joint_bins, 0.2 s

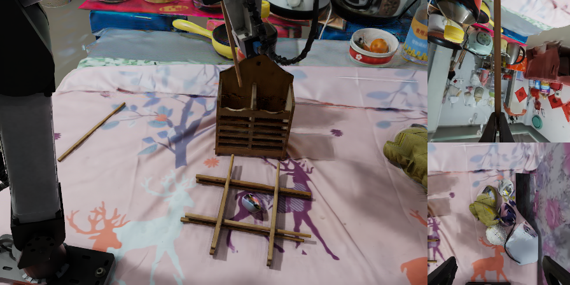R joints -12 78 98 -84 -6 -12, 278 -354 297, 43 0 -90, 1 -100 0, 93. L joints -58 103 117 -87 -64 96, 310 100 357, 83 37 -42, -48 85 -21, 6. Camera -238 1 554, 71 14 -69, 19 -98 0

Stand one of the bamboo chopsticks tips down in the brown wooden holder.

128 128 128 128 128 128 255 127 125 81 166 128 125 0
